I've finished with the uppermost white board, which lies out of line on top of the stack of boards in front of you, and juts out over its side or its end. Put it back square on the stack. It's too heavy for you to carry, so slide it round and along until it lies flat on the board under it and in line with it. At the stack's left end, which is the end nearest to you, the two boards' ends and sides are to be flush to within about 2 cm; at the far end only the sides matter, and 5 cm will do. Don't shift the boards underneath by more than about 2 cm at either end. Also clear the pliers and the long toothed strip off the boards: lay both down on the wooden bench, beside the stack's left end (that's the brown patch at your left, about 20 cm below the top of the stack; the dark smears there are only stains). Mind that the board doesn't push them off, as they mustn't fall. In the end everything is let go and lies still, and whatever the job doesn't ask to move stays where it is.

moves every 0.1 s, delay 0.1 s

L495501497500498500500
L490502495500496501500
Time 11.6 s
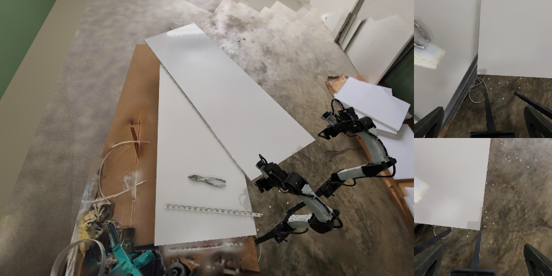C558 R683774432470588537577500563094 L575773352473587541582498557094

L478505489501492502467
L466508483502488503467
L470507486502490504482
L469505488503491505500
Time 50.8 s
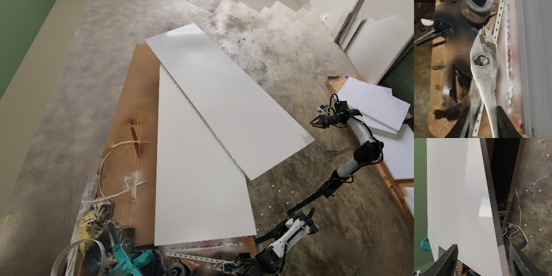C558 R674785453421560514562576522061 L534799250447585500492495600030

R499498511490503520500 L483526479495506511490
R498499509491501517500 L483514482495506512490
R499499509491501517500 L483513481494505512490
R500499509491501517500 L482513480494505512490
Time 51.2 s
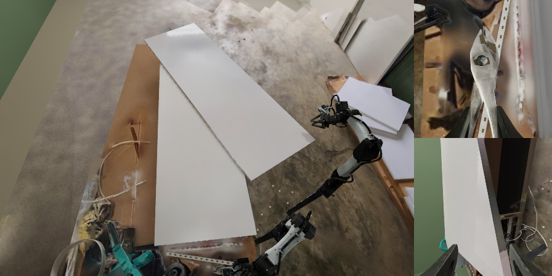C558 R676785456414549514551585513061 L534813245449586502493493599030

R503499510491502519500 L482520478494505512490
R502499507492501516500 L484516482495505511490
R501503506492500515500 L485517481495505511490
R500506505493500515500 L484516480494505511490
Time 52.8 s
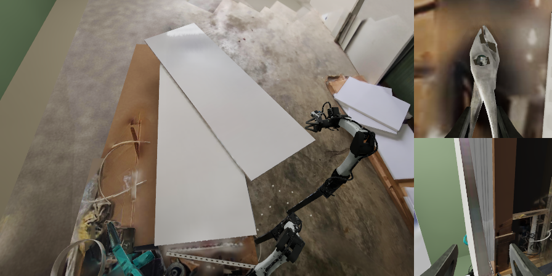C558 R672799461404527507527596499061 L529849231443582500495496600030

R495502496497498505500 L497504498498503505490
R495501496497498505500 L498503499498503504526
R495501496497498505500 L499502499499503503526
R495500496497497505500 L500502499499503503523
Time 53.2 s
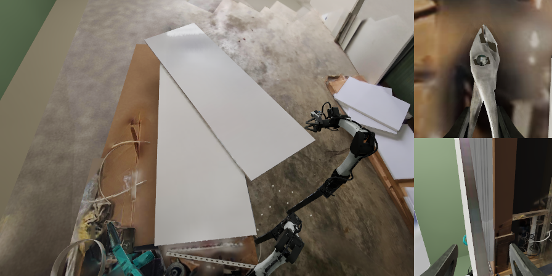C558 R672799461404527507527596500061 L528849231441581500495497600031

R495500496497497505500 L500502499499503503500
R495500495497497504500 L500501499499503503500
R495500495497497504500 L500501499499503503500
R495500495497497504500 L500491499499503503500
R495500496497497504500 L500481499499503503500
R495500496497497504500 L500467499499502503500
R495500496497497504500 L500454499499502503500
R495500496497497504500 L499445499498502503500
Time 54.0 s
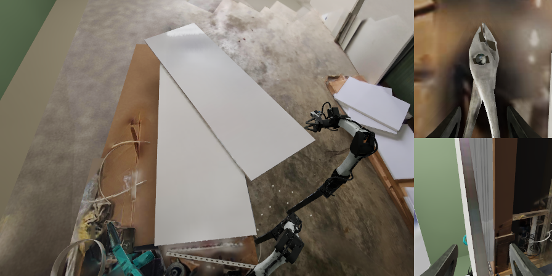C558 R672799461404527507527596500061 L528849231442582501495496600054

R495499496497497504500 L497442497497502505500
R496498496498498504500 L498446497497502505500
R496497496498498504500 L500455499498502504500
R497497496498498504500 L501462501498502503500
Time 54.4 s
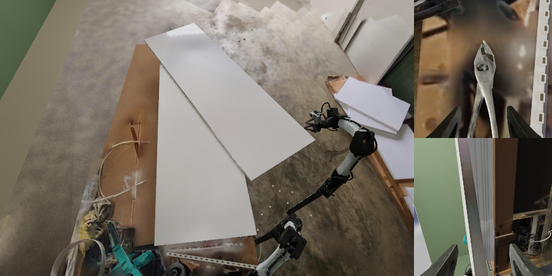C558 R672800461404526506526596499061 L527840230442581500496496600054

R497497496498498503500 L501464501498502504500
R497498496498498503500 L500463500497502504500
R497498497498498503500 L499462498497502505500
R497498497498499503500 L498461498496502505500
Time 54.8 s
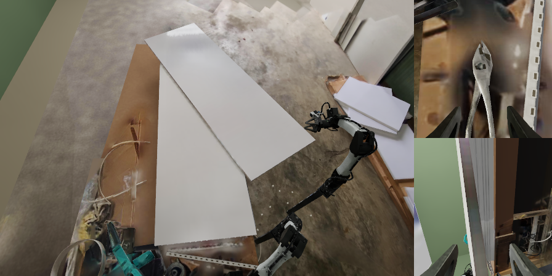C558 R672800461404526506526597500061 L528836231443582502495495600054

R497498497498499503500 L498462498496502505500
R497498496498499503500 L499463498496502505500
R497498496497499503500 L499466498496502506500
R497498496497499503500 L499469499496502506500
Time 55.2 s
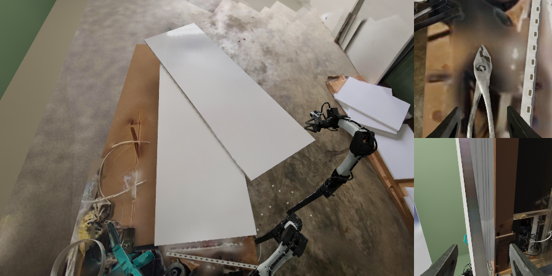C558 R672800461404526506526597500061 L528834231443582502495495600054

R497498496497498503500 L499471499496502505500
R497498496498498503500 L499472499497502505500
R497498496498498503500 L499473498497502505500
R497498497498499503500 L498472498496502506500
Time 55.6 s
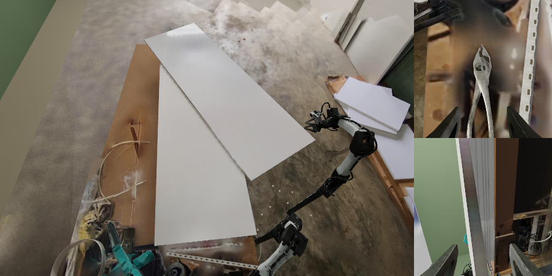C558 R672800461404526506526597500061 L528833231444583502495494600054

R497498497498499503500 L498473497496502506500
R497498496498499503500 L498473497496502506500
R497498496497499503500 L498473497496502506500
R497498496497499503500 L498473498496502506500
R497498496497498503500 L498473498496502506500
R497498496498498503500 L498475498496502505500
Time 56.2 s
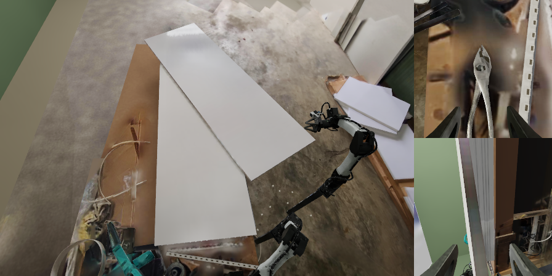C558 R672800461404526506526597500061 L528832231443582502495494600054

R497498496498498503500 L498479498497502505500
R497498497498499503500 L498482498497502504500
R497498497498499503500 L498482498497502504500
R497498496498499503500 L498482498498502504500
R497498496497499503500 L498482498498502504500
R497498496497499503500 L498482498498502504500
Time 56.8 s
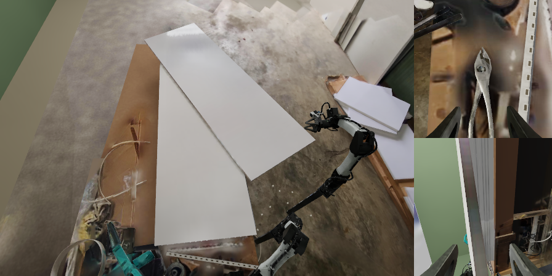C558 R672800461404526506526597500061 L528830231442582501495496600054

R497498496497498503500 L499483499498502504500
R497498496498498503500 L499484499498502504500
R497498496498498503500 L499484499498502504500
R497498497498499503500 L499484499498502504500
R497498497498499503500 L499484499498502504500
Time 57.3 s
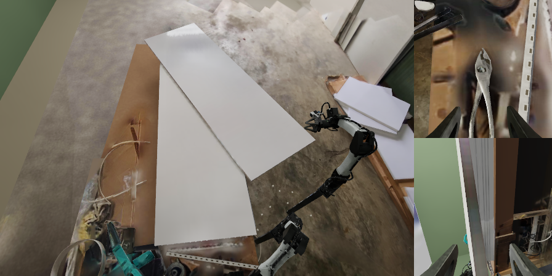C558 R672800461404526506526597500061 L528830231442582501495496600054

R497498496498499503500 L499484499498502504500
R497498496497499503500 L499485500498502504500
R497498496497498503500 L498487500498502503500
R497498496497498503500 L498493501
R497498496498498503500 L499498501
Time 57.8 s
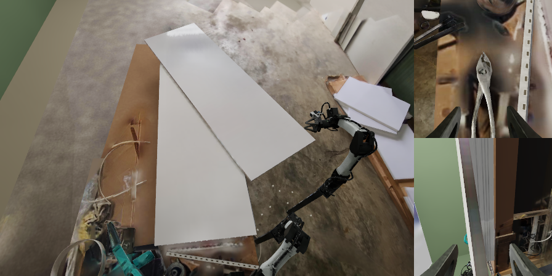C558 R672800461404526506526597500061 L528826230440580500497497600054

R497498497498499503500
R497498497498499503500
R493498495498497503500
R488498493497496503500
R481498491497494503500
R477498490497492503500
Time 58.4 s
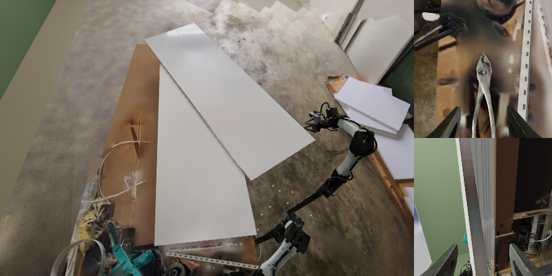C558 R670800460403526504526597500061 L527826230440580500497498600054

R476499491497492503500
R476498492497492503500
R479497493498493503500
R482495495498494503500
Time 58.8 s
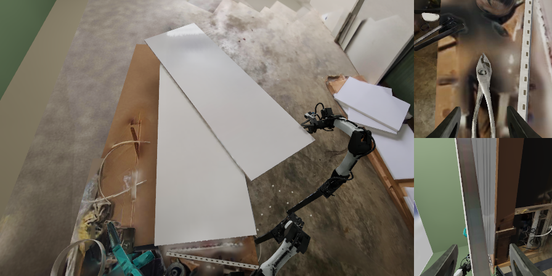C558 R663801457403526496526597501060 L527826230440580500497498600054

R488495497498496503460
R493495499498498503460
R496496500498498503460
R498498500498499501474
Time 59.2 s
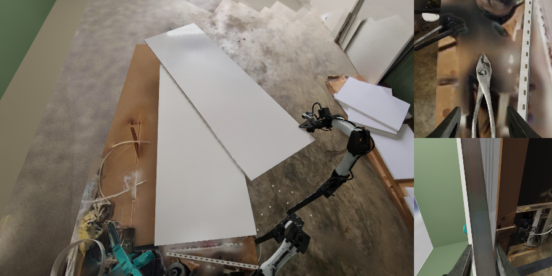C558 R660800456403525493525597503026 L527826230439580500497498600054

R498498500498499501475
R497497501498500500475
R494495495496498501490
R491494488494496502490
R485491477491494504490
R480487467489491505490
R475485456486489507490 L501496501
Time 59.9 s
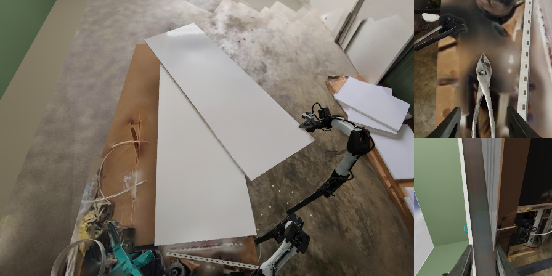C558 R660800456403523492523597503025 L527826230439580500497498600054

R471482446484486508490 L502492502
R468481440484484507490 L505481505
R469481437484484505490 L507471507
R472481439484485502490 L509461509
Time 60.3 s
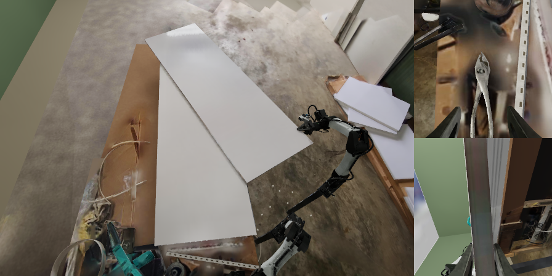C558 R654800449403518483517598504023 L529823232440580501497497600054

R474481441485486501490 L510455509
R479481446485489499490 L510461509
R481481447486489499490 L512464511
R482481448486489498490 L514467512502500498500
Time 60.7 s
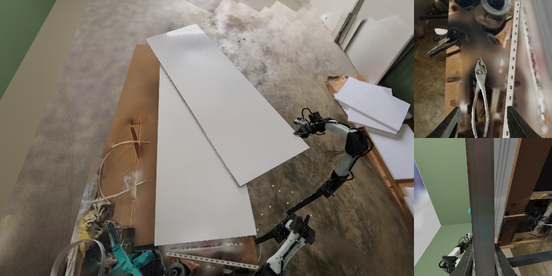C558 R648800441405515473515599505022 L530810233438578499498500600054

R483481450486490498490 L514469512503500497500
R482481450487490499490 L514464512502500498500
R482481449488489499490 L514462513
R483481450488489499490 L514466513502500498500
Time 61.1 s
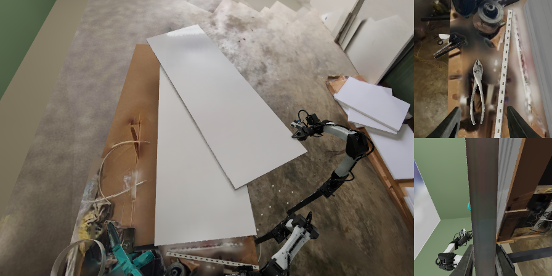C558 R643800434407516467514599506022 L533798237438578499498500600054

R480481448489489499490 L513467517501500496500
R478482445490488499490 L511469521500501495500
R475482442491488499490 L506477528497502492500
R473482442492487499490 L502484533494503489500
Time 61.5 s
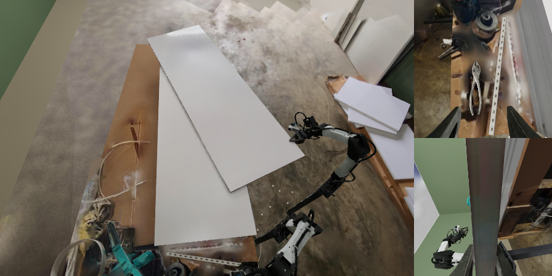C558 R636800425410516460515599507022 L537784241438578498498501600054

R472483444493488499490 L496496539490504487500
R472484446495489499490 L494504537487503486500
R470484448496490500490 L495507534484501486500
R469485450498492500490 L496508531482499487500
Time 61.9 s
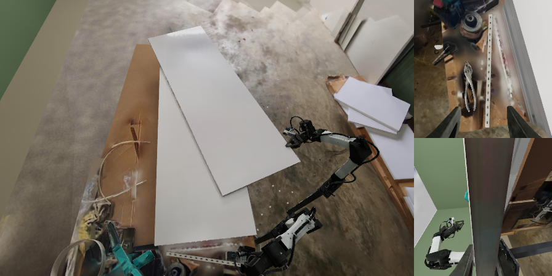C558 R628800415412519455517598508023 L534779256444583497510511599054

R468485452498493501490 L498508528481498488500
R467485454499495501490 L499509527480497489500
R466485456500497502490 L501507525479497491500
R465485459501499503490 L501505524478497493500
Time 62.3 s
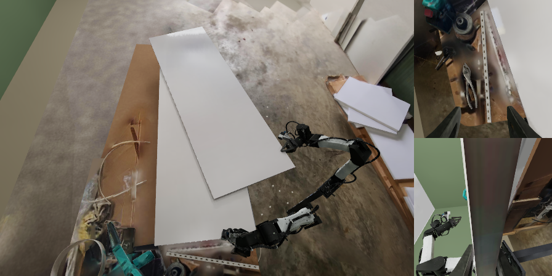C558 R620800407414520454519598509024 L531778269449585488519525595054

R465484462501500504490 L503501522477496495500
R464484465502502504490 L503497521477496498500
R463483468502503505490 L504494521477496500500
R461482470502504506490 L505491521476496502500
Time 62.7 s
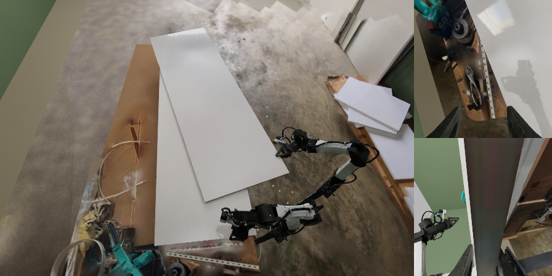C558 R609800398413523456521597509024 L531776284450583474527543586054

R460481473502506507490 L505488520477496504500
R458481475502508507490 L506487519477496506500
R456480477502509507490 L506488513479495507500
R456480480502510507490 L505489508482494507500
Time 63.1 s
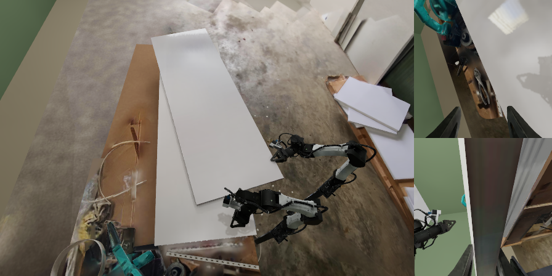C558 R601800391411523460521597508024 L532772295446576464531558576054

R465480487502509507490 L501492499486493506500
R469480492502510507490 L499495495489492505500
R472480494501510507490 L498498494492492504500
R472479494501510507490 L498499495493493504500
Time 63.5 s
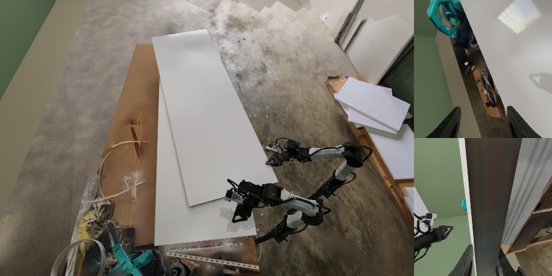C558 R592800385409522464521597507024 L534769300442568456529568567054

R473479496501510507490 L498500496494494503500
R476479498501510506490 L498501496494495503500
R478480500501510506490 L498501496495495502500
R479480501501510506490 L498502495495495502500
